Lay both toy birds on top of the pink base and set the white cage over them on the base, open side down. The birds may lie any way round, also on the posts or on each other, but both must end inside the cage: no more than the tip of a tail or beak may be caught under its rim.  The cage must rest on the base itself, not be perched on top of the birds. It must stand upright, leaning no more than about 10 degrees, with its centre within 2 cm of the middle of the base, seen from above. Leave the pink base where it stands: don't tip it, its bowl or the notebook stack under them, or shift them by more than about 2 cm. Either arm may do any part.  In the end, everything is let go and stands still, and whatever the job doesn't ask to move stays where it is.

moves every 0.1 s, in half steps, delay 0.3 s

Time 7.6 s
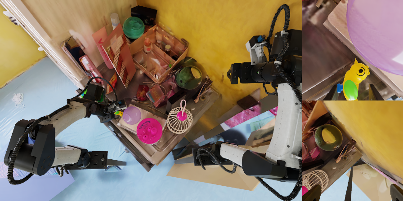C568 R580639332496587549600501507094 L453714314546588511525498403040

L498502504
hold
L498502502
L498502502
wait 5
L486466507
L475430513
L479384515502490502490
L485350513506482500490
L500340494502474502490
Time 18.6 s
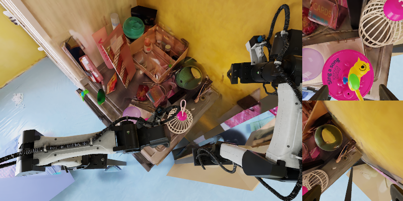C568 R580639332496587549600501507094 L498676289527587541584500446067

L427510525498502508500
L412508532498498504500
L435500519
L443498517
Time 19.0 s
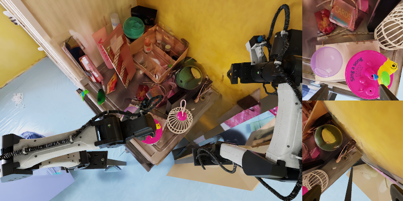C568 R580639332496587549600501507094 L486674295524587544587501451067

L441504519496506500500
L425510527496502500500
L449502516
L453498516498506496500
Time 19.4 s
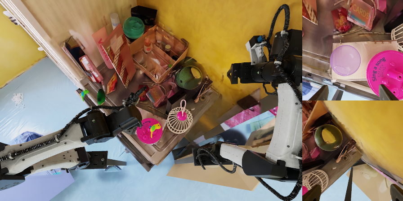C568 R580639332496587549600501507094 L472675302520587546590503456067

L449502520498508496500
L433506529498504496500
L457500520500508496500
L465498518500510494500
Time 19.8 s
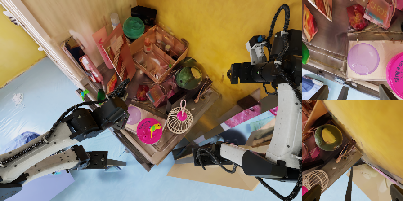C568 R580639332496587549600501507094 L463676306518587546591503459067

L459502524502510492500
L438504533502506492500
L463498522502510492500
L471498523504514492500
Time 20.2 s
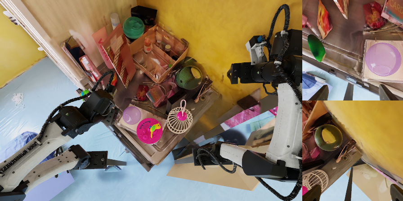C568 R580639332496587549600501507094 L452678310515587547593504464067

L467504527504514490500
L446510536506508490500
L467502527506512492500
L475502529508514492500
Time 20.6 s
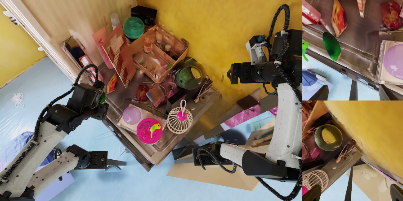C568 R580639332496587549600501507094 L441679315512588547595504468067

L468506535508514490500
L448516542508508490500
L468512533506510492500
L474512535510514492500
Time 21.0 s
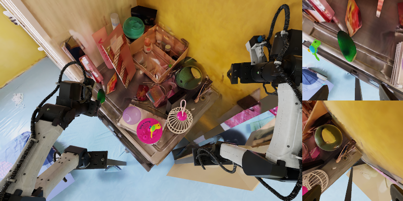C568 R580639332496587549600501507094 L429682319511587548596503472067

L468514541510514492500
L448522546510508490500
L466514536510510492500
L470512539512512493500
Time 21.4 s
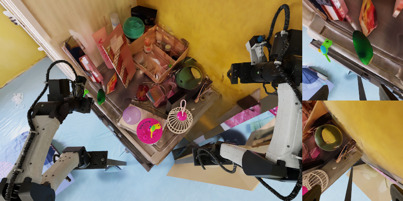C568 R580639332496587549600501507094 L421686323510587548597503475067

L466514544514510493500
L452522546512506493500
L466516540512508493500
L484516537514510493500
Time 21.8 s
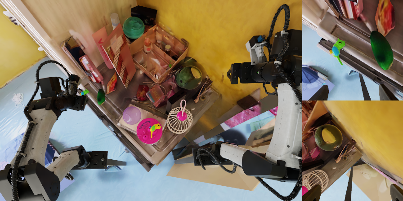C568 R580639332496587549600501507094 L412690327510587548597502477067

L498518536514512495500
L500522534512510493500
L501520530510508492500
L501514528512508493500
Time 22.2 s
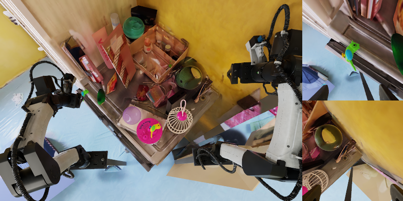C568 R580639332496587549600501507094 L405695331509587549598501480067

L501508524512508495500
L501508522510508494500
L501508520508508492500
L501510520508508492500
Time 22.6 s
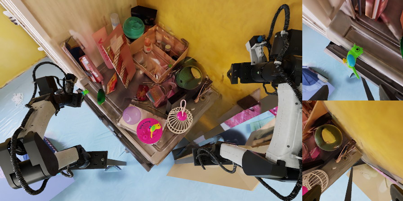C568 R580639332496587549600501507094 L404700334509587549598501479067

L503510518508506492500
L505504514508508492500
L507498512508508492500
L508496510508508492500
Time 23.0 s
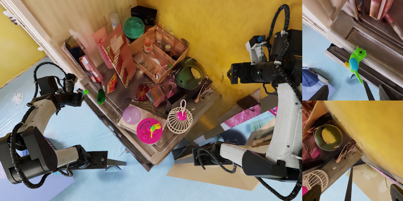C568 R580639332496587549600501507094 L403703336509586550598502479067

L508496508506508492500
L508496506506508492500
L508496506506508492500
L510496506506508492500
